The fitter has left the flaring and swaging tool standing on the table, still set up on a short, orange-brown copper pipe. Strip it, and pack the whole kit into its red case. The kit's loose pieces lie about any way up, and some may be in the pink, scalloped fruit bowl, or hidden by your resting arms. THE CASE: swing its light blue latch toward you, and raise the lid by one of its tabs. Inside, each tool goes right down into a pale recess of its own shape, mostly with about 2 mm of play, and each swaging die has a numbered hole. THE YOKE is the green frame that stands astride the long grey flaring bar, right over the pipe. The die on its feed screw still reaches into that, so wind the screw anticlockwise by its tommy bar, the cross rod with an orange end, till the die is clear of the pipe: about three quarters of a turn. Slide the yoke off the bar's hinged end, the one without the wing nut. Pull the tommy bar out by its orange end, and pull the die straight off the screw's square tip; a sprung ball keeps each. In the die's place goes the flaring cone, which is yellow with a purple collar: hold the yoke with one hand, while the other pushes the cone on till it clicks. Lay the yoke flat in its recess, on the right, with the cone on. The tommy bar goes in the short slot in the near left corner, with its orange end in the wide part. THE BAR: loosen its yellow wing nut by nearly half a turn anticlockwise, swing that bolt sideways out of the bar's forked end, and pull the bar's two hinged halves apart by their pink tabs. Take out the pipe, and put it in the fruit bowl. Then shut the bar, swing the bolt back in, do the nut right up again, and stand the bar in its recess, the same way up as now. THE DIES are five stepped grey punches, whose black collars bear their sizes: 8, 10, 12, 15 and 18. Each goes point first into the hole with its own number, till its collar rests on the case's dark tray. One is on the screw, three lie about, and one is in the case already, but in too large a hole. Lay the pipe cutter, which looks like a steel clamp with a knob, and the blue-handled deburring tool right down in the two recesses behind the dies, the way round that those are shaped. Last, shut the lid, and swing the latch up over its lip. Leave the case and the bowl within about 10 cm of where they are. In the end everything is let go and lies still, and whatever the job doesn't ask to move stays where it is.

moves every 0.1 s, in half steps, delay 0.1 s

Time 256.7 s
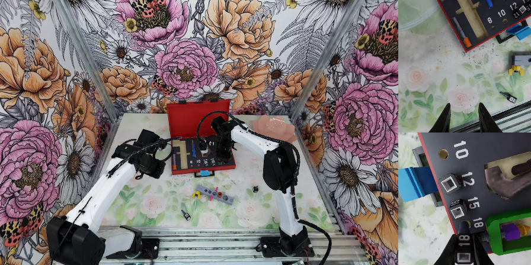C550 R530702379488599502512499599021 L461677348512594532592501461033

R504490496
R504490496
R504490496
R504490496
R504492496
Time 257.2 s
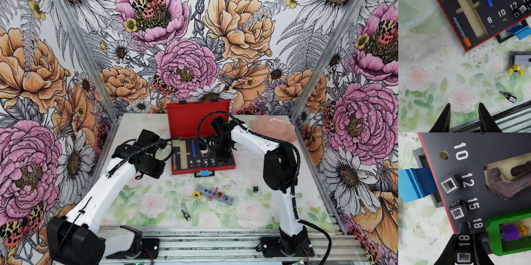C550 R530701379487599502512499599021 L461677348512594531592501461033

R504496496
hold
hold
hold
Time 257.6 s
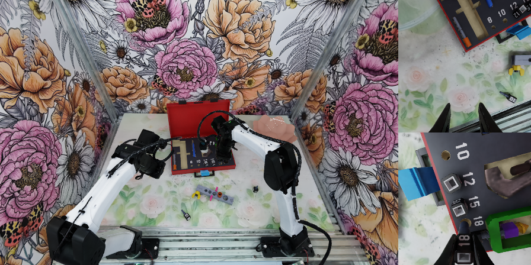C550 R530700379488599502512499599021 L461677348512594531592501461033

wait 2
R502502504
R502504504500502498490
R502508504
R502510504
R501514506
R501516506
R501520506
R501524506
R501522506
R501518506
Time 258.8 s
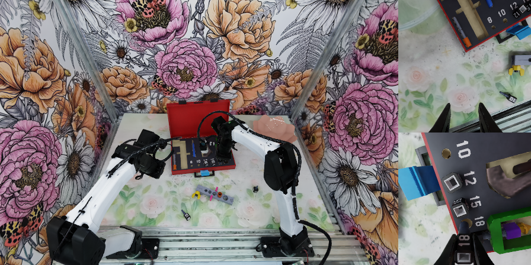C550 R530701378488599502512500599021 L461677348512594531592501461033

R501516506
R501516506
R501514506
R501514506
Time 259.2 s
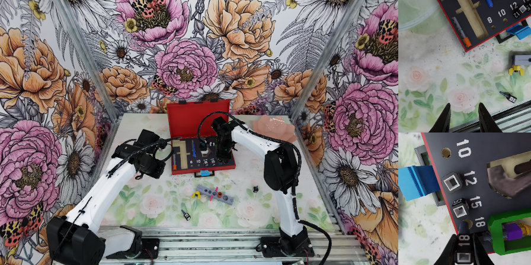C550 R530702378488599502512500599021 L461677348512594531592501461033

R501514506
R502512504
R500510502
R500510500
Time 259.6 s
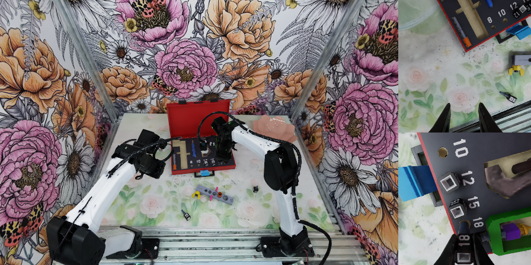C550 R530702379488599503512498599021 L461677348512594531592501461033

R500510500
R500510498
R500510498
R500508498
R500504500
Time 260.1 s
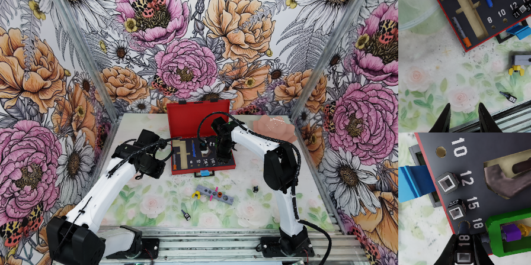C550 R530703379488599503513499599021 L461677348512594531592501461033

hold
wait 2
R500504500
R500508500
R500516500
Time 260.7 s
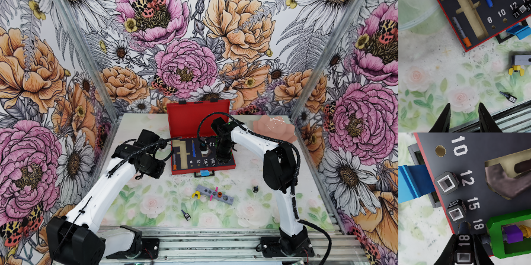C550 R530703379488599502513499599021 L461677348512594531592501461033

R500522500
R500522500
R498522502
R498520502
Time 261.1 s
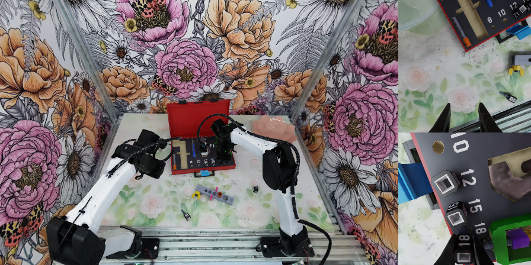C550 R530706379489599502513499599021 L461677348512594531592501461033

R498522502
R498518502
R498512500
R498504500
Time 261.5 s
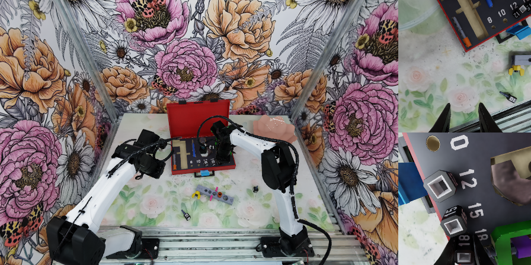C550 R530709379489599502513499599021 L461677348512594531592501461033

hold
hold
hold
R500500500500500500514 L507508489501520510510
R500500500500500500512 L513516477500540518510
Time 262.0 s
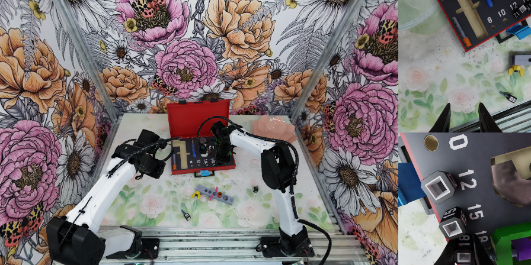C550 R530710379489599502513499599021 L461677348512594531592502460035

R505500491496500498510 L531530457499568530506
R510500483493500495500 L541544440495586540500
R507470491496500498500 L546556431493598545500
R502440500500500500500 L544558431491602547500
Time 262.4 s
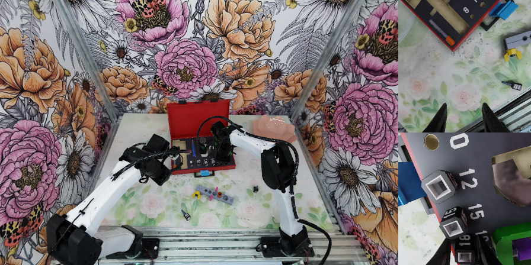C550 R531710379489599501513500599032 L468679343511595528572512432042

R499440506 L540560432493604547500
R497450508 L540562434492604549500
R502474496 L540566432492604551500
R505480494 L540564434492604551500
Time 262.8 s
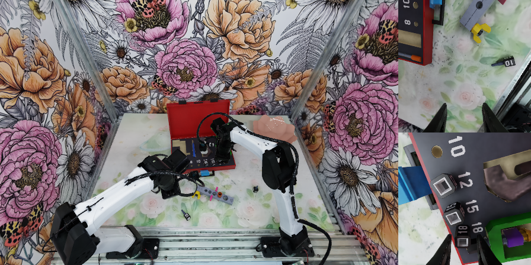C550 R530705380489599502513500599032 L478686332505597522522521405042

R502480498 L537562436492604551500
R502480500 L535562436492604551500
R500480502 L541562438495604548500
R500482504 L547562439497602544500
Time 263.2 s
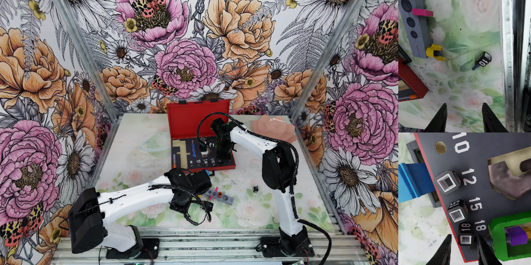C550 R530704379490599501513501599032 L489694321494598520463516408042

R500486502 L529568455496580538500
R500488502 L510572469496560532500
R500490502 L493554487498534522500
R500490502 L482536496500518516500
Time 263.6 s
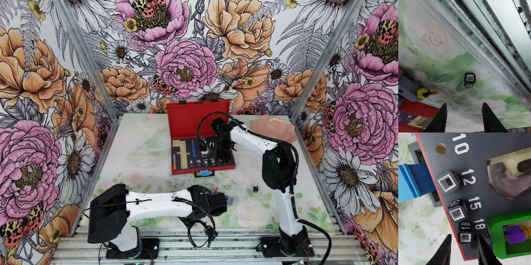C550 R530704379490599501513501599032 L496703313486597521428505431042

R500490502 L484520498501510512500
R500494502 L484516496499506510500
L483516494499504510500
L481516494499504512500
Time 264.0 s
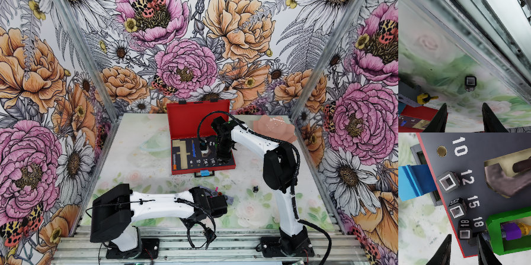C550 R530702379489599502513500599032 L496705313486596523425504434042

L482514496499502510500
L488510497499502508500
L492504499
L496500500
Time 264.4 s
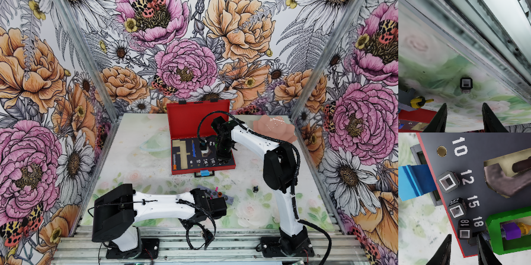C550 R530702379489599502513500599032 L494707313483596523424501435042

L496500498
L496500498
L496500498
hold
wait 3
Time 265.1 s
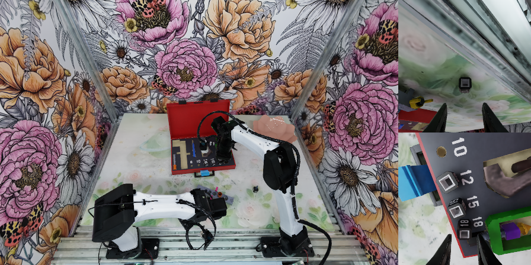C550 R530702379489599502513499599032 L494707313482596523424501435042

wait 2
L495518506
L493532507
L495540511
L504536515
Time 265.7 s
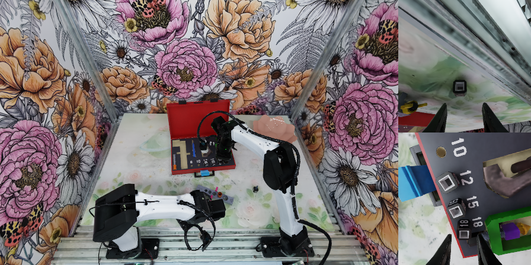C550 R530702379489599502513499599032 L491710312479595522423498436042

L512528517501498492500
L514522518501498490500
L513516514501498492500
L511514511501500492500
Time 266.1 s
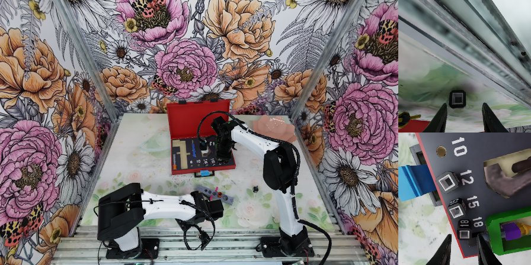C550 R530702379489599502513499599032 L490714313479595521424497435042

L511516511501500494500
L509518511501500494500
L509518511501498494500
L509512511501498494500
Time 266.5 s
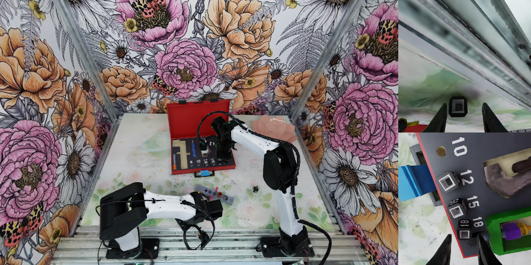C550 R530702379489599502513499599032 L490717314479595521423497436042

L511506509501498494500
L511502509501500494500
L509502507501500494500
L509502507
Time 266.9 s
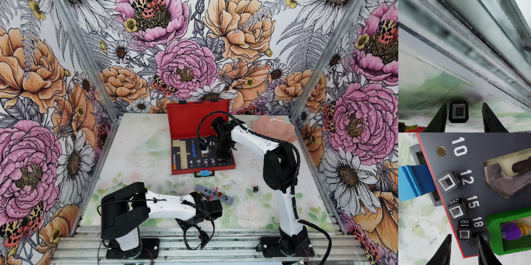C550 R530702379489599502513499599032 L490718314479596521423498436042

L509500507
L507500507
L506500503
L504500500
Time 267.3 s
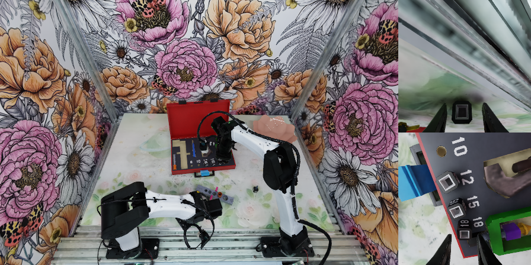C550 R530702379489599502513499599032 L491718315481596522424499435042

L502498500
hold
hold
L500498500500500500460
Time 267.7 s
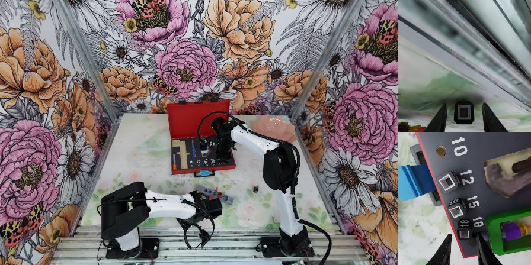C550 R530702379489599502513499599032 L491718315481596522423500436042

L500498500500500500460
L500498500500500500480
L500498500500498500481
L500498500500498500481
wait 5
R508492497504512504500 L501480494496500498490
R517482494505524507500 L503462488494500497490
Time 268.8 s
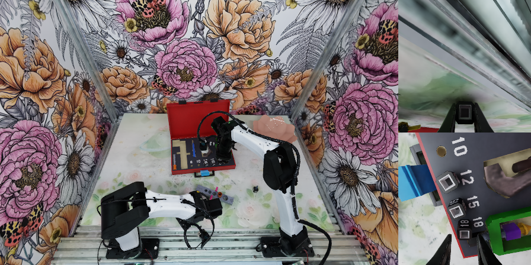C550 R531703379489599502513500599032 L491718315481596522424499436020

R543462475509542511500 L522426521491480471490
R558432466514556516500 L538398555492462447490
R574420454514566516500 L546382592492444425490
R573414456516570518500 L551382604492438415490
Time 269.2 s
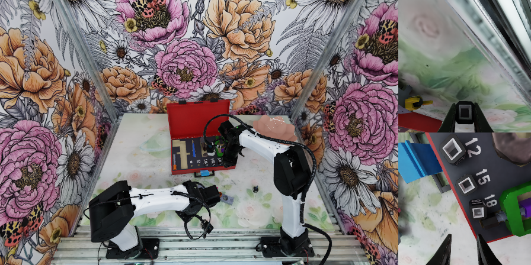C550 R539701371488599503530500595032 L493707321494598517434509425020

R576424454516572516500 L558390611492438409490
R581432447512574515500 L569390621495438403490
R585434443512578515500 L574402629502438398490
R589432442512580515500 L577408638506438394490
